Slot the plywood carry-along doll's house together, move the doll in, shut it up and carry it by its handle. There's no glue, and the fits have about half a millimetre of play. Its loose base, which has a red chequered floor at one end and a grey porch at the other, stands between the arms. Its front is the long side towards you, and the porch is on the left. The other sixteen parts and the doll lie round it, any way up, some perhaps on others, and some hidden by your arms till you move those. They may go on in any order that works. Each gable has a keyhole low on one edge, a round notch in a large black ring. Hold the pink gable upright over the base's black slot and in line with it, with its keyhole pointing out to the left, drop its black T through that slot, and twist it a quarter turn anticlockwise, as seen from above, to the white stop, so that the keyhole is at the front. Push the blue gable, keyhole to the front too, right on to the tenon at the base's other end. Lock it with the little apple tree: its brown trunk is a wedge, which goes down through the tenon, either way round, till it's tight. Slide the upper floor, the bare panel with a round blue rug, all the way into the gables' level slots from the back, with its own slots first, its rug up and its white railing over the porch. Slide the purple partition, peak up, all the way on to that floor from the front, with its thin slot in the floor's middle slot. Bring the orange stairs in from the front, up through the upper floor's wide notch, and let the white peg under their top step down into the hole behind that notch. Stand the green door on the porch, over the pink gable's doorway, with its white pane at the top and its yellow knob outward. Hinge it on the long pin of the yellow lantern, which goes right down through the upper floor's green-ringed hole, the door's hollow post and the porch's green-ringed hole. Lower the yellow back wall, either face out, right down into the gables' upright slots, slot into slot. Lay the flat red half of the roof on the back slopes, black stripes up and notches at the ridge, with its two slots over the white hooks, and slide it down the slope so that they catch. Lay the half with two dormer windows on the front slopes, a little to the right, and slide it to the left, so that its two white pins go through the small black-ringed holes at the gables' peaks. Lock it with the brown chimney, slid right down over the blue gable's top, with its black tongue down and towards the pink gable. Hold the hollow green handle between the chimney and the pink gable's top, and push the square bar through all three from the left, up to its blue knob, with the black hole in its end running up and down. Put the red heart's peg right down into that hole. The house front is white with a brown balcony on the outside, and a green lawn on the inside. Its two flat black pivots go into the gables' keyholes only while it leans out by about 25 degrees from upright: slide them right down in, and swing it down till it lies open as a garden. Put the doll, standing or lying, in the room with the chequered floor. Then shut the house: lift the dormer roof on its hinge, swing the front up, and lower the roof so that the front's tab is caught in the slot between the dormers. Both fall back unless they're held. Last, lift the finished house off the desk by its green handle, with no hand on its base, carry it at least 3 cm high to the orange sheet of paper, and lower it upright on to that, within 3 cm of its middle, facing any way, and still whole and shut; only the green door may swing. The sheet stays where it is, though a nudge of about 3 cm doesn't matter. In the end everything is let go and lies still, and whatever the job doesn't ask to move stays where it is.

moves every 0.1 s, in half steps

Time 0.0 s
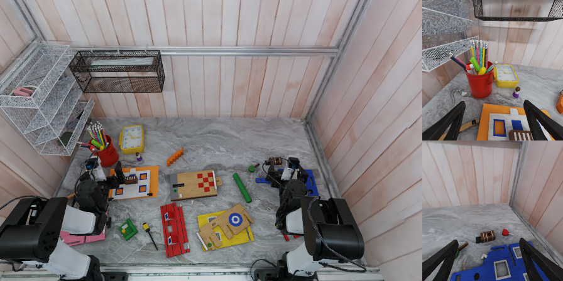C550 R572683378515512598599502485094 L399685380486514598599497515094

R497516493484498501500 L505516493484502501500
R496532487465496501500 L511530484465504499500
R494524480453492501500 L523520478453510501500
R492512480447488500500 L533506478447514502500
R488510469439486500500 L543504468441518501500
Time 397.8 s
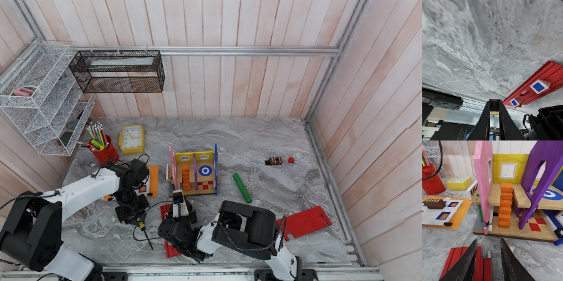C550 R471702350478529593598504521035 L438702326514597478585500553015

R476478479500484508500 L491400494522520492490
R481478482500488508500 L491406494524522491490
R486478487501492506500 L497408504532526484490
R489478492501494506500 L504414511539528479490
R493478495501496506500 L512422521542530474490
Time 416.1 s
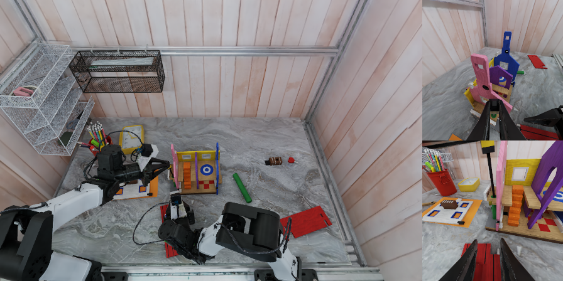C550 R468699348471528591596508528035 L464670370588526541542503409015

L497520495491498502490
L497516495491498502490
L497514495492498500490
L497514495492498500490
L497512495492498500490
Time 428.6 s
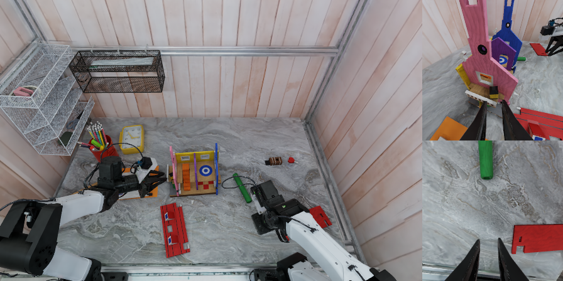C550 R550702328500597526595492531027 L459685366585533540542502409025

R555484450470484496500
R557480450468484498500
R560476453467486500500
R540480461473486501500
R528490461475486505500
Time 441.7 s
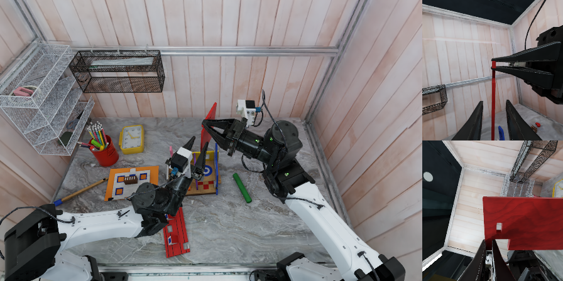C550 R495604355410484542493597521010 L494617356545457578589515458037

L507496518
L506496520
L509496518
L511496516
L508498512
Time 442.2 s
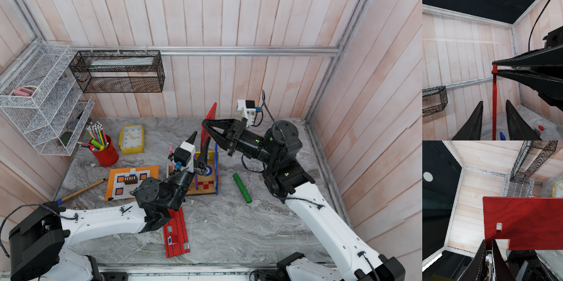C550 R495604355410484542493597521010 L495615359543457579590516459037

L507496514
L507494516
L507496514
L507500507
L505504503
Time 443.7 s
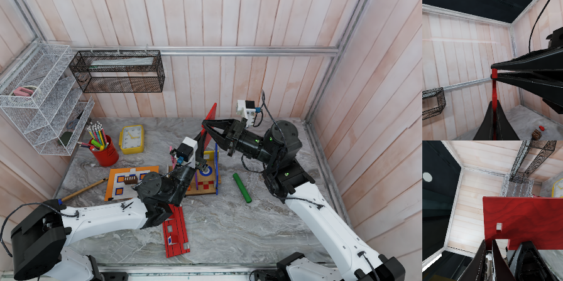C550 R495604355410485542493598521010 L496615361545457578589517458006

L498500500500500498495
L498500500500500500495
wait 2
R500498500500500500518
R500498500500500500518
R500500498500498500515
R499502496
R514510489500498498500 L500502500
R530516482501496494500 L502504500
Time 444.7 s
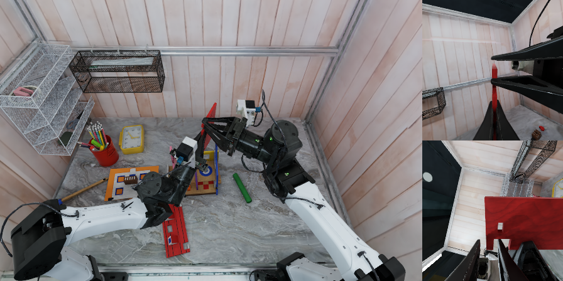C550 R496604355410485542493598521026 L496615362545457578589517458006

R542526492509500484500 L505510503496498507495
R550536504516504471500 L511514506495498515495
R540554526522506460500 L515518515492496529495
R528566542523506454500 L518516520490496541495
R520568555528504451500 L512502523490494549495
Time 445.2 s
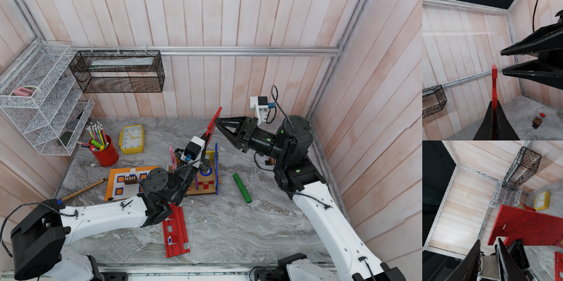C550 R504608361411495546511594533026 L499621365549469581587527458006

R518576563529504449500 L504488521490494551495
R514562542520500461500 L498480510495496538495
R517558540520500463500 L493478507494498540495
R519568547520502459500 L491468502496500542495
R515560540512502468500 L490460498500502531495
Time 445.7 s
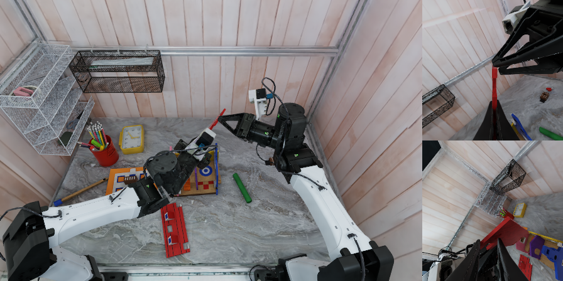C550 R507616371413507549533581548027 L498625371551493586577548458006

R519568547513504464500 L487456493500502533495
R526578552514506460500 L485452491500504533495
R524566545511504467500 L488446489501504525495
R527566548513504464500 L486458489500504529495
R531560549518504461500 L476480497495502538495
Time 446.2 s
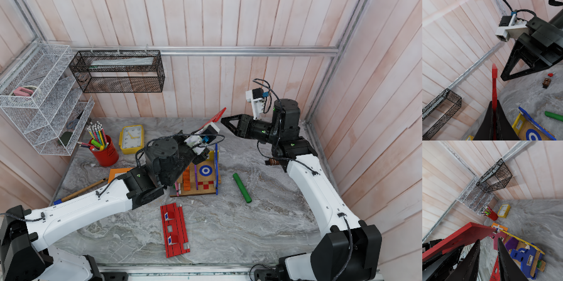C550 R511626380416519551548570553027 L497622371552504585567559456006

R527542538516504469500 L478488500496500532495
R530550543517504465500 L475490503495498536495
R534558545518504461500 L475498505494498542495
R540566557521504455500 L473502511493498547495
R543574560520504451500 L475512522490498551495
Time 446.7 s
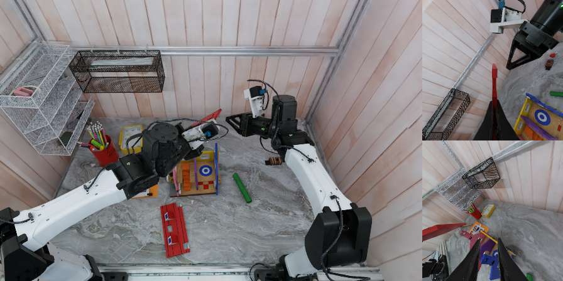C550 R516635391424531557564547560027 L493621373548522585551572453006

R541570553517502456500 L484538529487498555495
R538560546514500460500 L491554537486498558495
R530546532508500471500 L499566545486498558495
R524534523504500480500 L504568552489496557495
R516524509500500488500 L501546537494496542495
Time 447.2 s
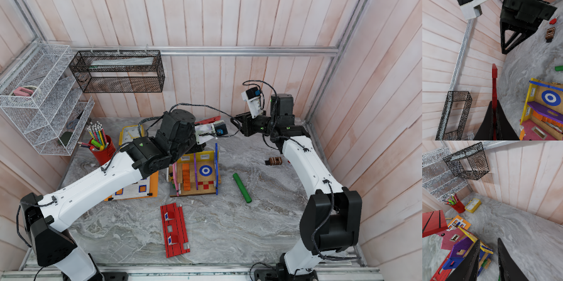C550 R521643399431540560572528563027 L494633382537544582526580445006

R512518502497500493500 L497548534497496536495
R510514500 L497548536500496533495
R508512500 L500540543502496529495
R508512500 L504554540501494525495
R508514500494502499500 L504564531502494521495
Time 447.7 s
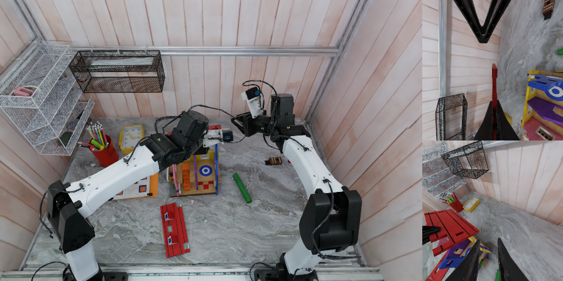C550 R522644399432541561572526564027 L495646388528554579511580441006

R506514499 L507564526505494517495
R504510499 L505566515506496513495
R502506498 L505564507506496511495
R500504498 L504552501505496507495
L506536501507496504495
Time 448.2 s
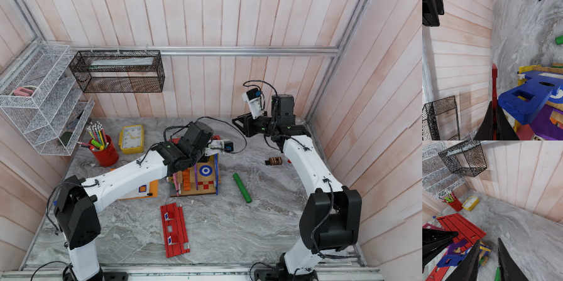C550 R523645399432542560573527563027 L495660389523559578505579439006

L507518504508496502495
L506516501508498502495
L505514497507498504495
L501518494505498505495
L499514494505498505495
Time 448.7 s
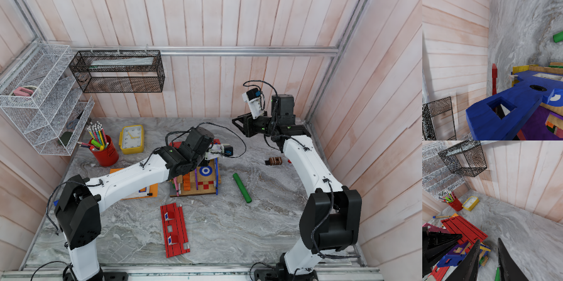C550 R523645399432542560573527563027 L495665389523559577504579438006

L499508494505498503495
L499508494505498503495
L499506494505498503495
L501498496506498501495
L502492498508498502495
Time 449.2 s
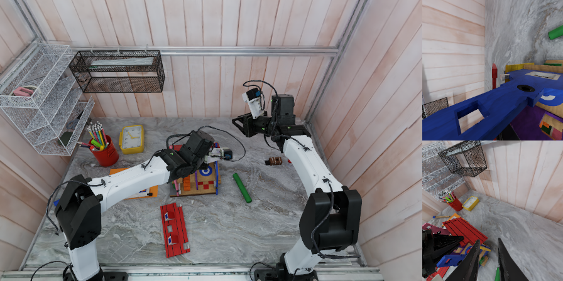C550 R523645399432542560573527563027 L494669388522561576503578437006

L502488498508498502495
L502488498508498502495
L500490498508496502495
L500490498508496502495
L500490500506498501495
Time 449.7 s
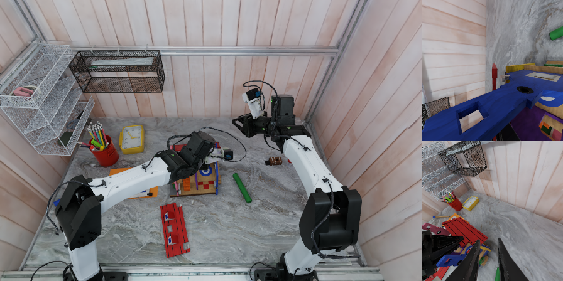C550 R523645399432542560573528563027 L495668387521560578502579439006

L500490500
L498490502
L498492502
L500494500
L500494500
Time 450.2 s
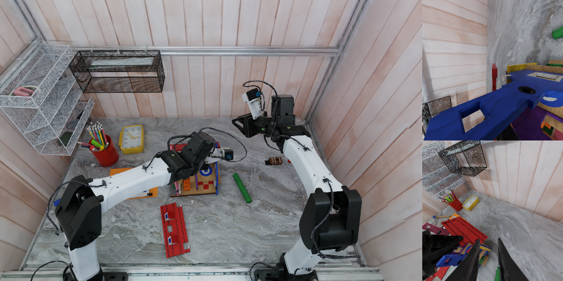C550 R523645399432543560573528563027 L494668388520558579502580440006

L500494500
L500496500
L500496500
L500496500
L500496500
L500496498
L500496498
L500496500
L500496500
L499496494
L501498486500498498495
L499500484
L502506482
L498508487
L497510493
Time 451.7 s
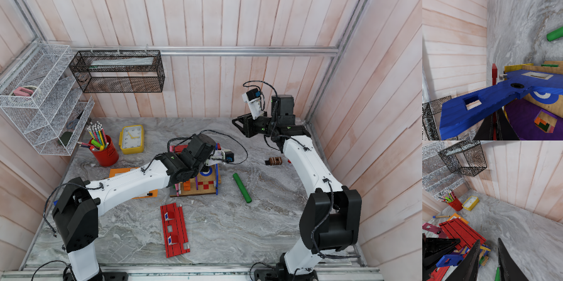C550 R523645399432542560573528563027 L495667385521558578502580440006

L494506499
L496504499
L496504499
L496504499
L498504500
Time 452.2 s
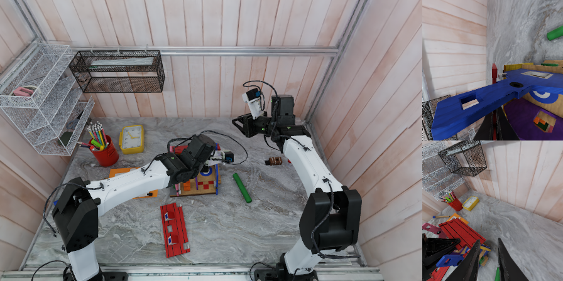C550 R523645399432542560573527563027 L495667385520558579503580440006

hold
hold
hold
L500502498500502500495
L501502494500504502495
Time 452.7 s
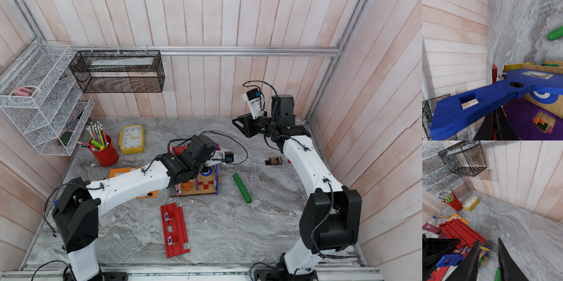C550 R523645399432542560573527563027 L494667385520558579504580440006

L500500492
L502494490
L502492490
L502490488
L502496492
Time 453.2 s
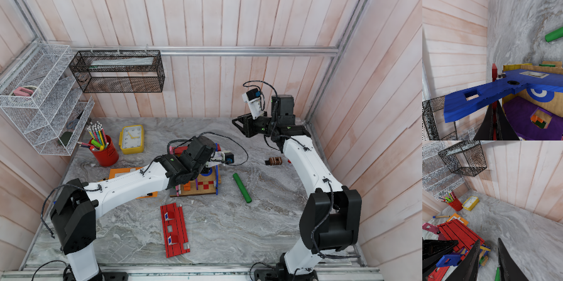C550 R523645399432542560573527563027 L495666383521557579504580441006

L499500494
L496502497
L496502497
L496502497
L496502497
L496502497
hold
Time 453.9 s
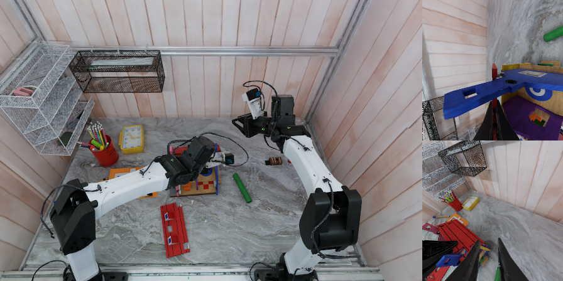C550 R523645399432542560573527563027 L495667383521558579503580440006

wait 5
L502496500
L504494501500500498495
L504498499
L505500497499500496495
L503504495
L504508493496500497495
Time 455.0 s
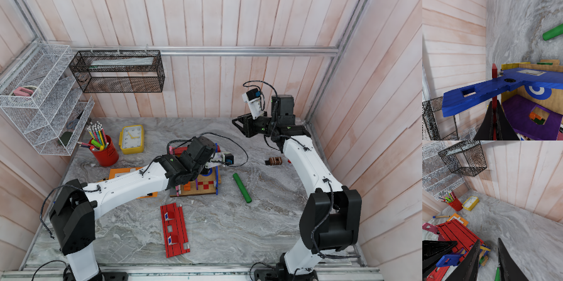C550 R523645399432542560573527563027 L495667383521558578502580440006

L504512491
L504518489
L505522487495500497495
L503524486495498497495
L502524488494498499495
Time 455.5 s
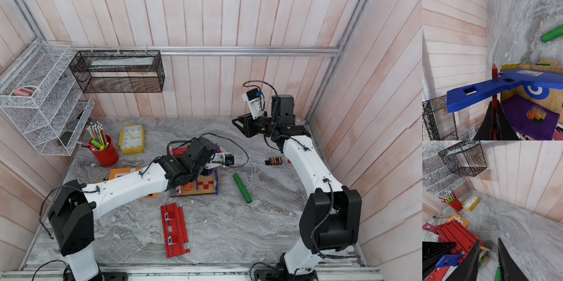C550 R523645399432542560573527563027 L495666382521558578503580440006

L502524490
L502524490
L502524490
L502524490
L502524490494500499495
L502524492
L502524492494500499495
L502524492494500501495
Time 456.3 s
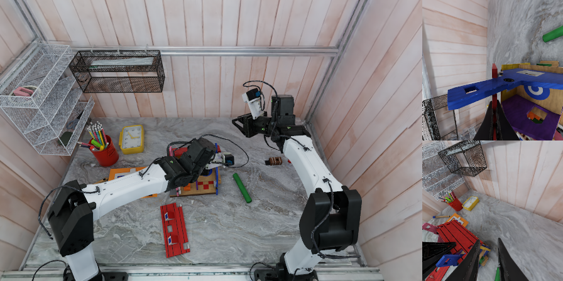C550 R523645399432542560573527563027 L495666382521557579504581441006

L502522492492500500495
L502522492492500500495
L502522492492500500495
L502522492492500500495
L502520492492500500495
L502520492492500500495
L501520494494502501495
L501520494494502501495
L501520494494502501495
L501520494494502501495
L501520494494502501495
L501520494494502501495
L501520494494502501495
L499516496491502502495
L498512500491502502495
L497508505493502503495
L498500510494502501495
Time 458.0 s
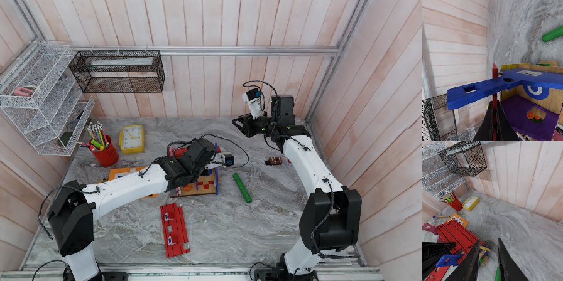C550 R523645399432542560573527563027 L495666381521558579504580440006

L500500512
L499502514
L499504516
L498506518
L501506516
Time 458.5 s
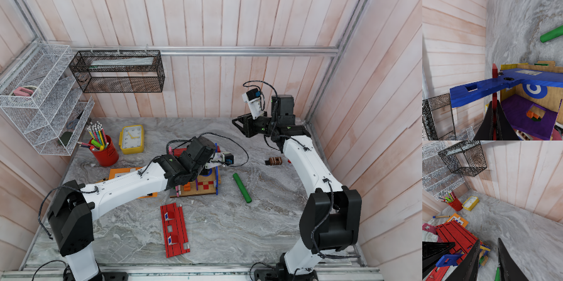C550 R523645399432542560573527563027 L494666381521559578504579439006

L501506515
L504504513
L504504511
L504504513
L504504513
L504506509502502502495
L505510507
L505512503
L504516503
L502520500
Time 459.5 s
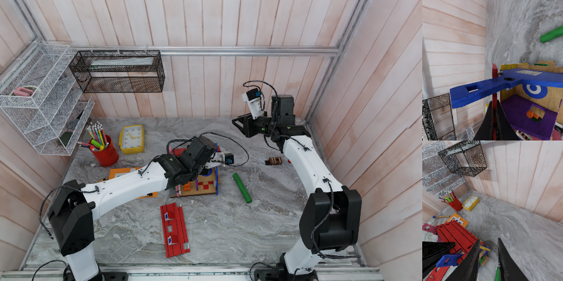C550 R523645399432542560573527563027 L495666381521559578505579439006

L502524498
L503524496
L503522496
L503522495
L503522495495504503495
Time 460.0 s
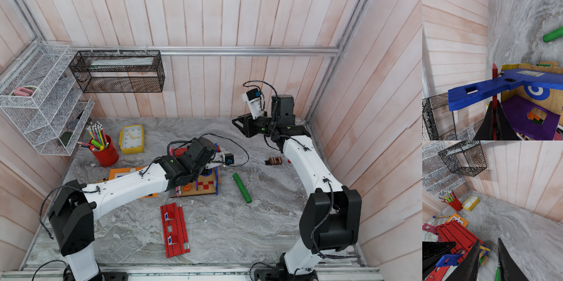C550 R523645399432542560573527563027 L494666382520558579505580440006

L503522495495504503495
L503522495495504503495
L501522496495504503495
L503522495495504503495
L503522495
L503520495
L503520496
L503520495
L503520495
L500516498498502502495
L498510500
L495502503499502504495
L496486511507502507495
L493480515507500505495
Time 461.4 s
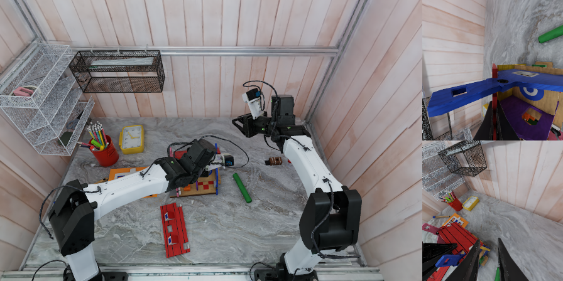C550 R523645399432542560573527563027 L495669381521560577506578438006

L493474517507500505495
L493474517507500505495
L495474517507500505495
L497474518507500504495
L497472518509498504495
L497472518509500504495
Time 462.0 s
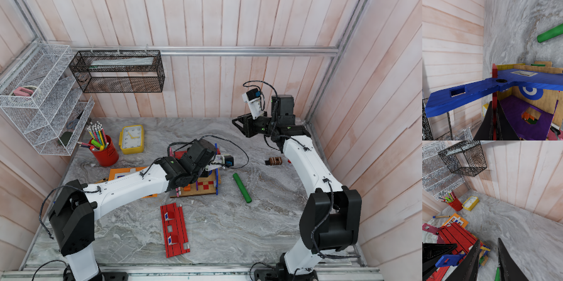C550 R523645399432542560573527563027 L495669381521560577505578438006

L497472518509500504495
L497472516510500502495
L497472516510498502495
L497472514510498502495
L497474514510498500495
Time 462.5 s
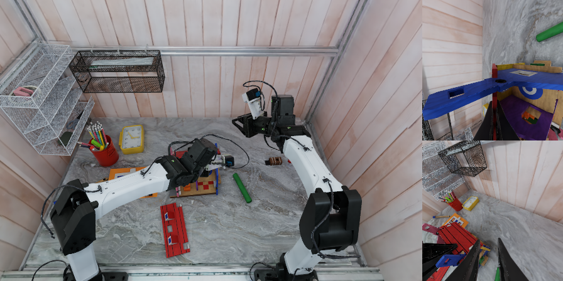C550 R523645399432542560573527563027 L495669381520561576504577437006

L497474514510500500495
L498476512511498498495
L500476512509498498495
L500476512509498496495
L500478510507496495495
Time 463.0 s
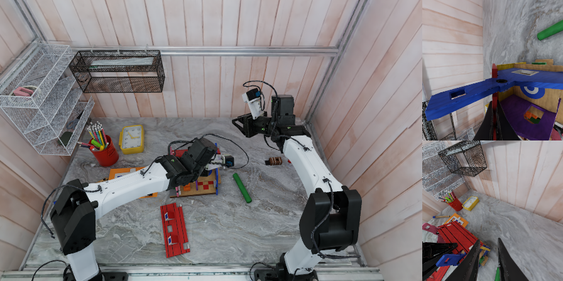C550 R523645399432542560573527563027 L495669381520561577501578438006

L498480508507496495495
L499484506505498495495
L500490500
L501496496
L501498494
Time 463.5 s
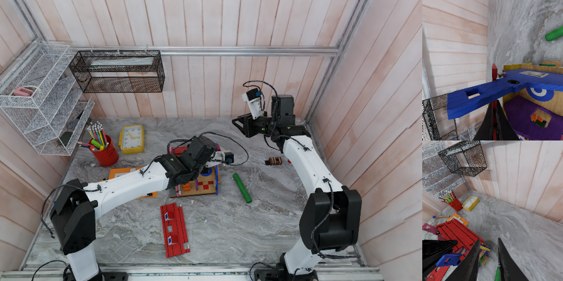C550 R523645399432542560573527563027 L494666383520558579504580440006

L502500492
L502500492
L501500494
L499500494
L499500494
L499500494
L499502496
L498506498
L498508498
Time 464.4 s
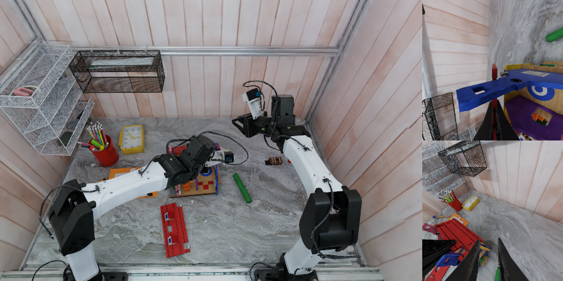C550 R523645399432542560573527563027 L494665383520557580505581441006

L498508498
L500508498
L500506498
L500504498
L500504498
L503508496498500502495
L503512495497500504495
L504514493
